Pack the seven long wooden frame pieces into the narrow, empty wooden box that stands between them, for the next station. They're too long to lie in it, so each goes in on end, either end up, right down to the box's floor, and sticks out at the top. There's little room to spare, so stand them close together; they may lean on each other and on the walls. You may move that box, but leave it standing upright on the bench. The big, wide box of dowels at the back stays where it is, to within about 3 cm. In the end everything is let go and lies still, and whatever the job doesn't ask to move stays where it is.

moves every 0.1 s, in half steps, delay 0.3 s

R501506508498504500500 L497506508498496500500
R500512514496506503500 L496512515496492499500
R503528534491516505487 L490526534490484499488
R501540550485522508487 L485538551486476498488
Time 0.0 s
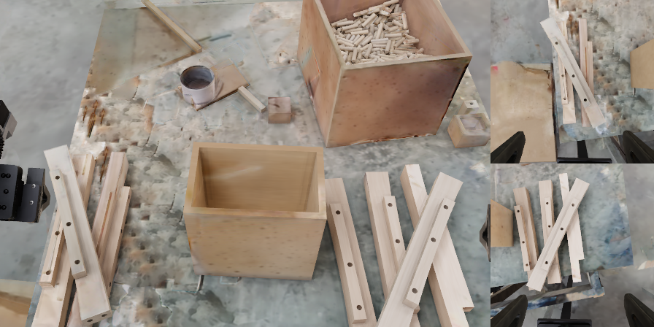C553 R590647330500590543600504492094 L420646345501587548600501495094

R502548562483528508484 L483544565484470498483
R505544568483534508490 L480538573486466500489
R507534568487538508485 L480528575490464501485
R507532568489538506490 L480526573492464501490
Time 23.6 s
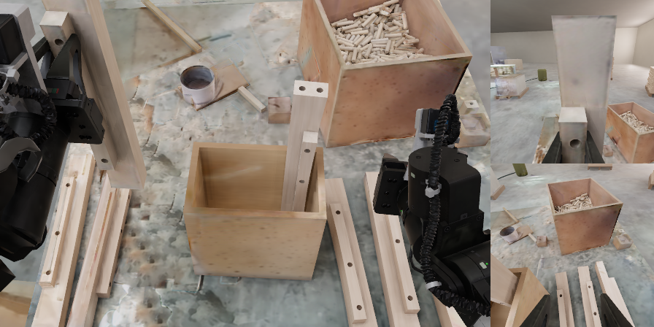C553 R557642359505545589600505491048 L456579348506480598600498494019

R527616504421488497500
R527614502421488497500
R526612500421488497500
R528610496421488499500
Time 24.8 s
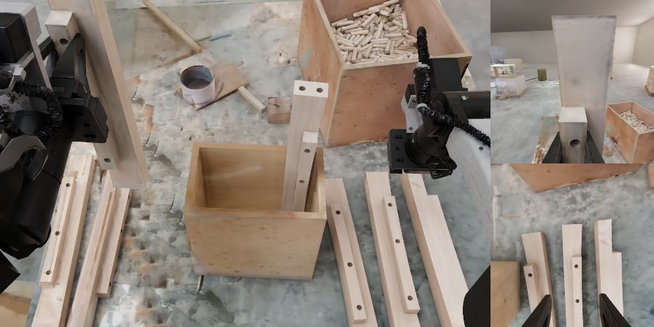C553 R570681383497595531600504497047 L457580348506480598600498494019

R510566466471498498500
R510572468471498498500
R510576468469498498500
R509572464469498498500
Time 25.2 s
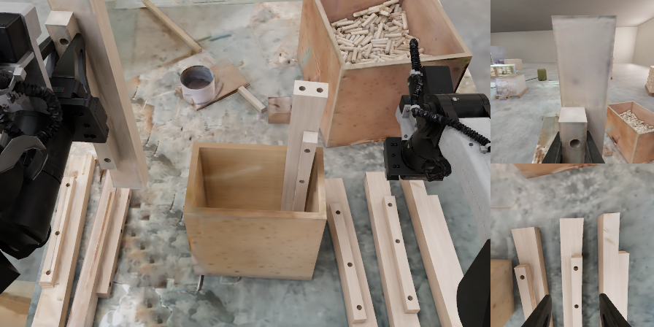C553 R570685383497596528600504498047 L457580348506481598600498494019

R509570462469498498500
R509568462471498498500
R509570462471498498500 L498496498
R509574462471498498500 L498496500
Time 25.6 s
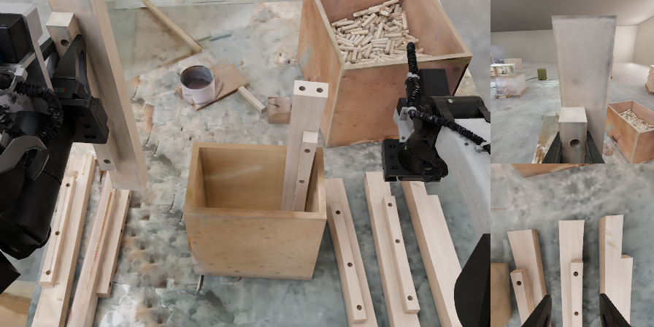C553 R570688385497596527600504499047 L457580348506481598600499494019

R509570460471498498500
R509564460471500498500
R508558458471500498500
R510556458471500498500
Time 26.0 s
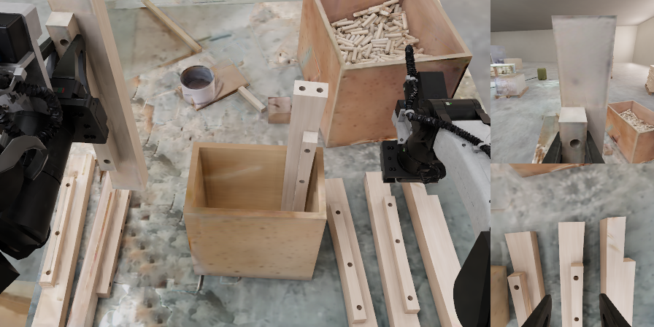C553 R570690385497596527600504499047 L456580348506481598600498494019

R510556456471500498500
R510556456469500498500
R508550456471500498500
R507534461476498499500
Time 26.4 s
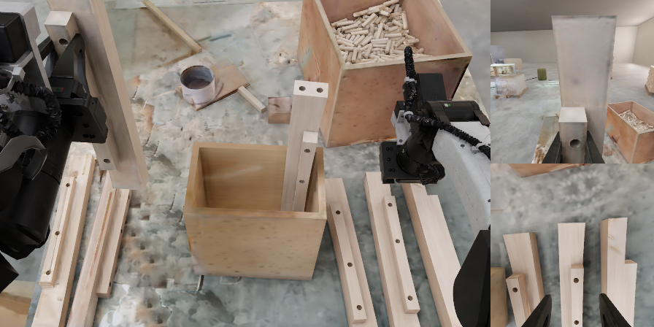C553 R570692386497596527600504499047 L456580348506481598600498494019

R503512465484498498500
R500500474490498499500
R500498482494500499500
R501496490
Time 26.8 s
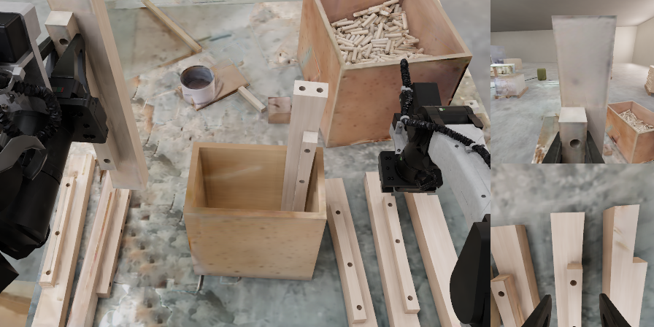C553 R571698384497598519600503498047 L457580348506481598600498493019

R499494496
R500492500
R500492502
R500492502
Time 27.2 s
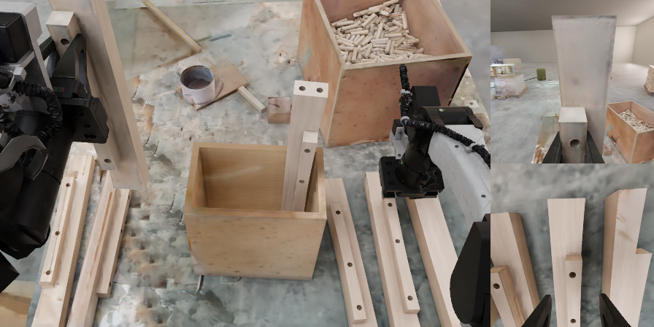C553 R571699381497599515600503499047 L457580348506481598600498493019

R500492502
R498492502
R498492502
R498494502
R498494502
R498494502
R498494502 L507500505
R498492502 L515500510
R500494502 L536500523500502500490
R501492504 L549498534502504500490
R501500504 L562494538504504497490
R499508504 L564488540505504495490
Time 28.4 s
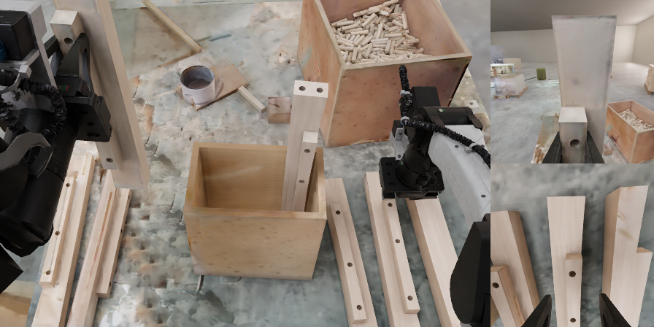C553 R571699380497599514600503499047 L458580350507482598600499493019

R500530502 L564480538507506493490
R499548504 L559474536509504491490
R499556510504500499500 L559472534509504489490
R498552518506498499500 L563472534509506489490
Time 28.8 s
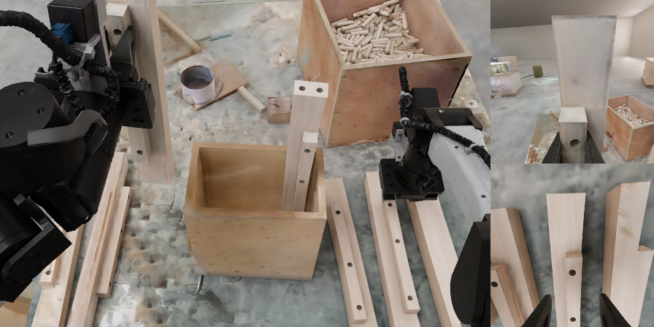C553 R571700379497599513600503499047 L469584357510485598599502490019

R499540524508500499500 L559484532509504489490
R501534522508500499500 L550492527509504491490
R500530518 L535494517507502491490
R502526514 L521496507509502491490
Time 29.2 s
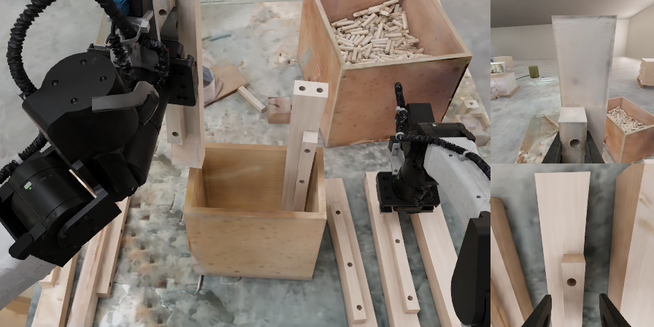C553 R571708378497599512600503499047 L481583366513485598599501487019

R502518514 L510496501509502491490
R502518512 L503498495511502488490
R501518510 L506512497507502493490
R501518508 L508522499
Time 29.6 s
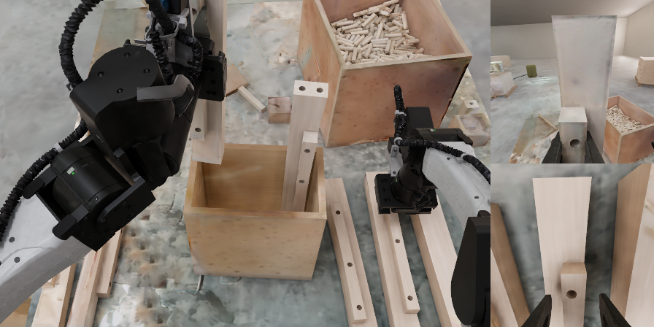C553 R571710379497599514600503499047 L486585369514485598599500486019

R501518506 L503514495
R503518504 L499508492505500493490
R502518500 L497506490505500493490
R502518498 L496510488505500493490
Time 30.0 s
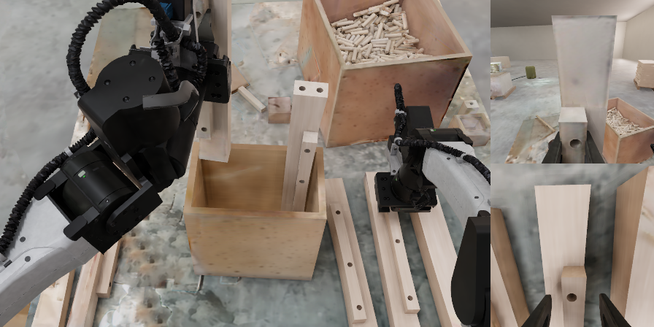C553 R571709380497599516600503499047 L487588370514484598599500486019

R502516498 L494506487505500495490
R502510498 L492498485505500493490
R502504498 L488488484507500493490
L486482484507500493490
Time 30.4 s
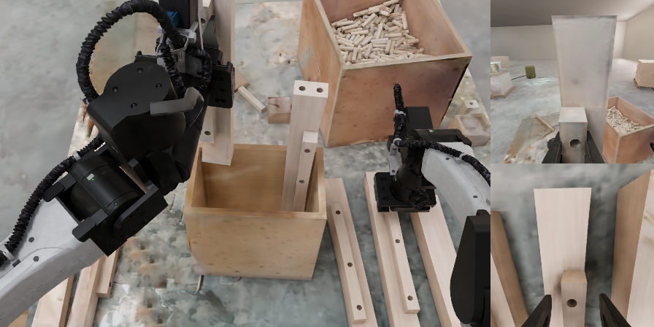C553 R571711380497599516600503499047 L488592371514485598599500486019

L486484484507500493490
L488484484507500493490
L488484484505500493490
L490484487505500495490
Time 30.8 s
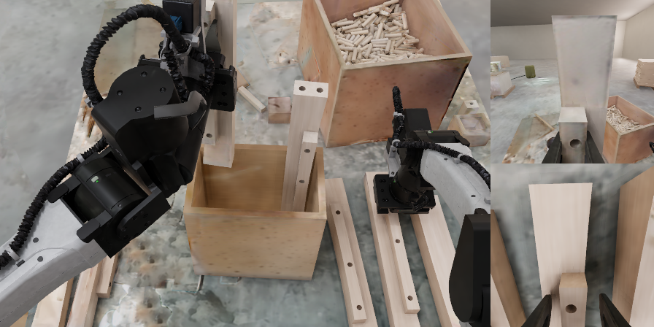C553 R571712380498599515600503499047 L488592371514484598599500486019

L493488493
L496498499
L500506502
L503512504
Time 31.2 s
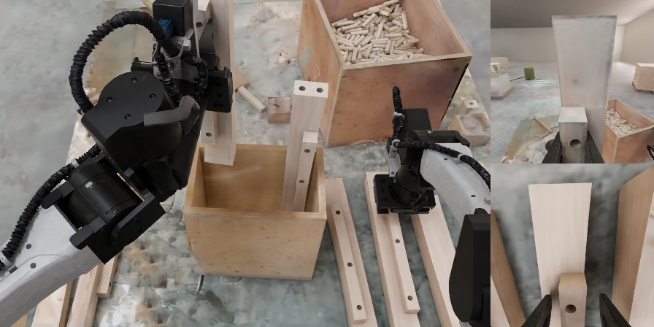C553 R571712380498599515600502499047 L487590368514480597599497485019

L503510504
L503506504
L501506504
L501506504
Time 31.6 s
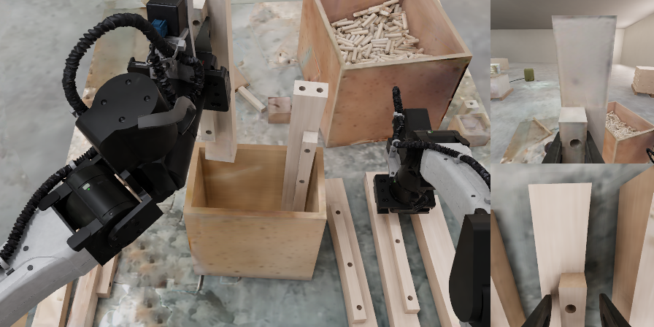C553 R571712380498599515600502499047 L487590368514480597599496485019

L503506504
L500506502
L502506502
R500498500500500500460 L503516504498496502490
R500498500500500500460 L505526503498494502490
R500484500500500500474 L505544503
R500472500500500500481 L505554503
R500442500502500500481 L500554502
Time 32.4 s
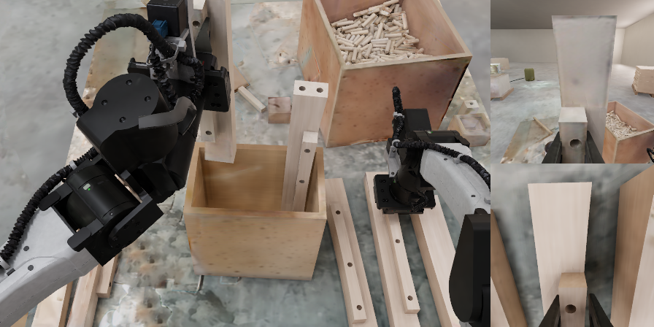C553 R571712380498599515600503499023 L487591368513481597599497486019

R498412500506500499481 L495544497505498495490
R498394500508500499490 L489522491509500491490
R493380493516500500490 L486510488513500488490
R490366483522500499490 L484506486512500486490
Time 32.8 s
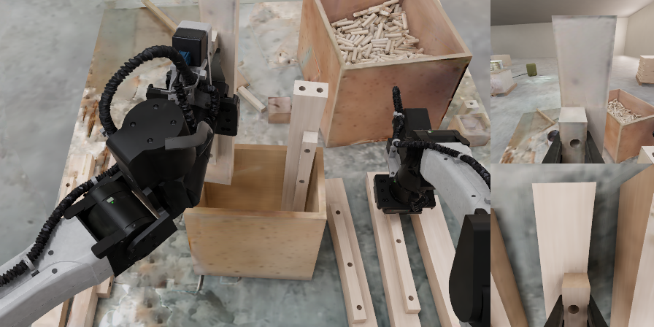C553 R571710380498599514600502499020 L489607371513487598599502487019

R485350476530502500490 L486508488512500486490
R485368478526502500490 L488500489511498488490
R483378476528502500490 L487504494511498488490
R482388474532504500490 L485510496511500488490
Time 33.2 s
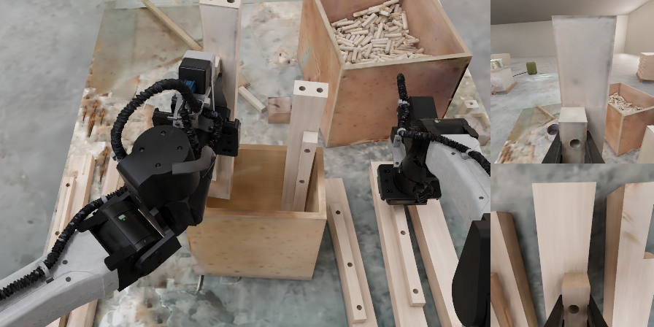C553 R571699380499598520600501499020 L489615370513487598599502487019

R482386470536506499490 L485524496511500488490
R481368476546506500490 L482530500509500491490
R481352491555506501490 L482526500509500491490
R481352495557506502490 L480522505511500488490
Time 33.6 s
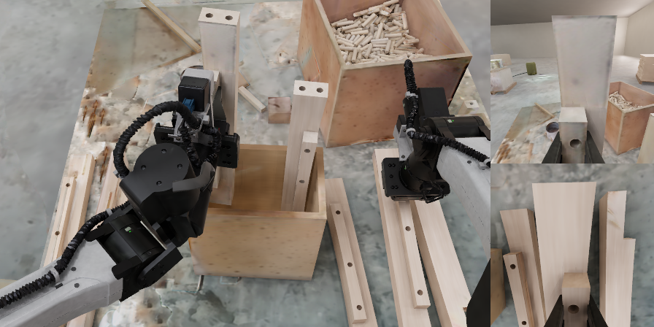C553 R569689375500596527600500499020 L489620370513486598599501487019

R481356495557506502490 L479522509511500488490
R481360493557506502490 L481528511511502490490
R483360492557506500490 L486534512509502491490
R483354494559508502490 L489544512507502493490
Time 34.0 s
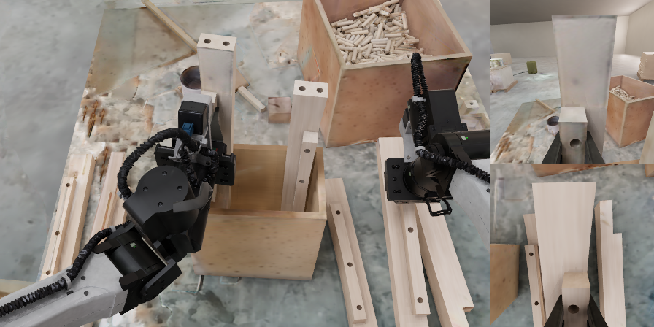C553 R566675369501591542600499499020 L487629370513486598599501488019

R485348494561508502490 L494554513505502495490
R485346494561508504490 L498562514
R487346492563508503490 L500556512
R487344492563508505490 L500546512
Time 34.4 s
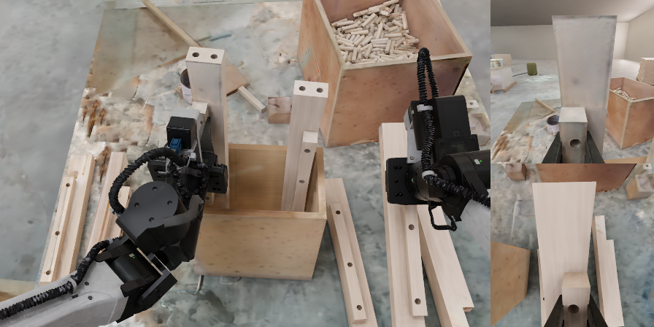C553 R563661364503581558600497498020 L484636370512482598599498487019

R487342492565508505490 L499536510
R486338490565508505490 L497528508
R488334487568508507490 L499526508
R490330485568510507490 L499522508
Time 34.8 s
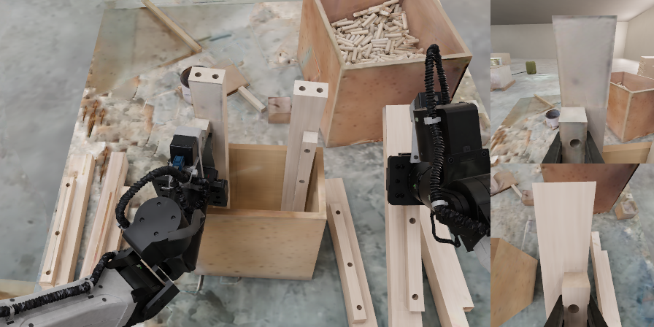C553 R561649360505572569600496497020 L484643371513483598599498487019

R492328483570510509490 L499516508
R497352490560510510490 L499512508
R498348488560508512490 L499510508
R500344484562510512490 L499510508
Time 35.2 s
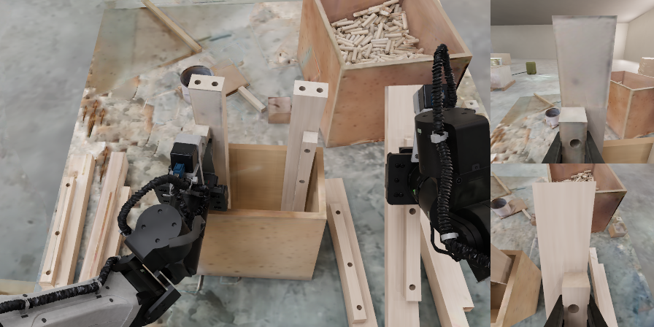C553 R557637357506559581600494497020 L484647371512482598599497487019

R500356486556508512490 L499512508500500502532
R499340478562506514490 L505514505500500502532
R502328473566508513490 L512516502499500504526
R503342475560506512490 L517534504491500509500
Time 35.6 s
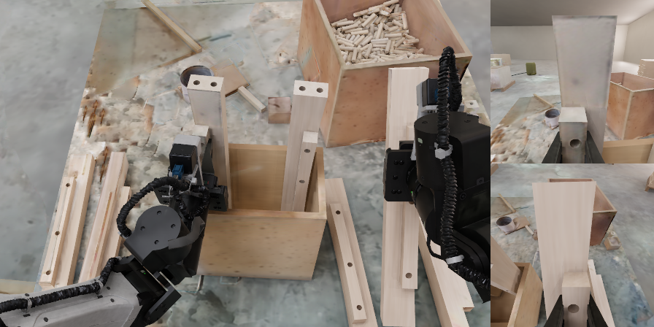C553 R555628355508548587600493495020 L484646371512481597599496487022

R502334471562506512490 L523544503488500514500
R511354476554506513490 L519546505486500516500
R506338469560506514490 L517548508486500516500
R510350470555506517490 L517548508486500516500
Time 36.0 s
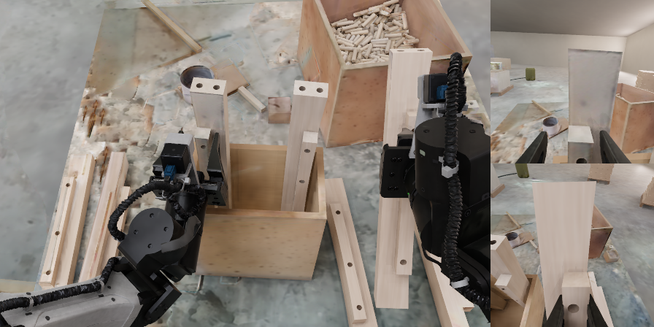C553 R553620353508537593600493494020 L483642370511474596599491487050

R512360472551504517490 L517550508484500516500
R515344464557506518490 L517550508484500516500
R515352466553504517490 L517552508484500516500
R515360466551504519490 L515550508484500516500
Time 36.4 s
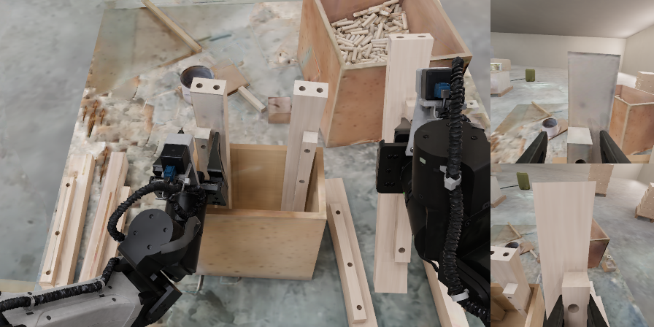C553 R550613352509528596599491493020 L483641370511473596599491487050

R517344459555504519490 L511542507486498514500
R517354461551504519490 L507532505487498512500
R512334454559504520490 L501520494491498509500
R518344455555504521490 L499514494493498507500
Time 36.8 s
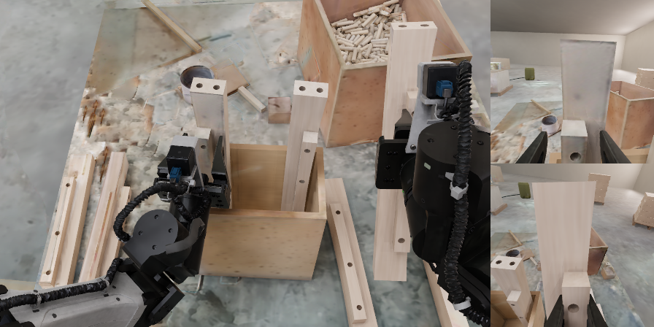C553 R550609352510522597599490492020 L485644370512476596599493486050

R522352457552504523490 L497506494
R523338448558504522490 L492496485
R525346450554504523490 L490494485
R524356452550502523490 L490490487
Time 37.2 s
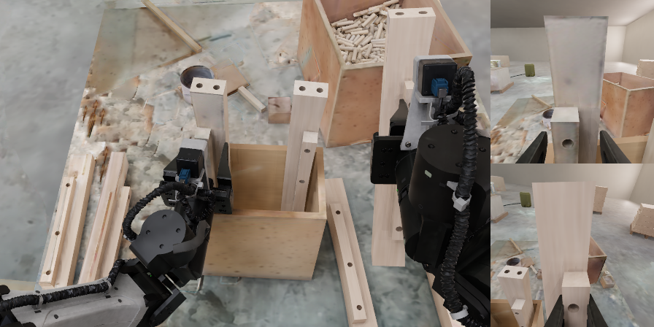C553 R547604351510514598599489492020 L486648370513481597599497486050

R529356450550502525490 L486486484
R530364452546502524490 L484486486
R527358448548502524490 L480476458
R527364448546500524490 L480478460
